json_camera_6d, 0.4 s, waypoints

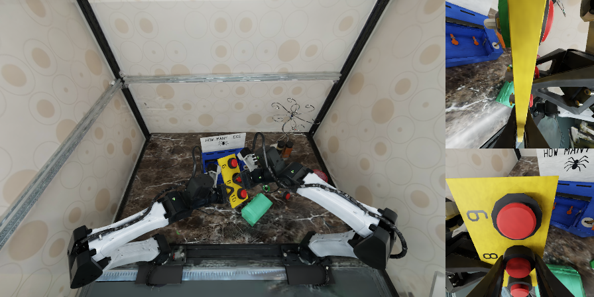R 65 123 719, -67 21 71, 69 -19 70, 44. L 31 167 700, 73 -4 68, 66 -21 -72, 8. Camera 883, -1 -65 -76
{"right": {"position": [0.065, 0.123, 0.719], "rotation": [-0.282, -0.959, 0.021, 0.690, -0.188, 0.699], "gripper": 0.044}, "left": {"position": [0.031, 0.167, 0.700], "rotation": [-0.171, -0.977, 0.129, 0.662, -0.211, -0.719], "gripper": 0.008}}

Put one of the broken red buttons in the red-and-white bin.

{"right": {"position": [0.077, 0.119, 0.707], "rotation": [-0.283, -0.959, 0.020, 0.689, -0.189, 0.700], "gripper": 0.031}, "left": {"position": [0.031, 0.167, 0.700], "rotation": [-0.172, -0.977, 0.129, 0.661, -0.211, -0.720], "gripper": 0.000}}
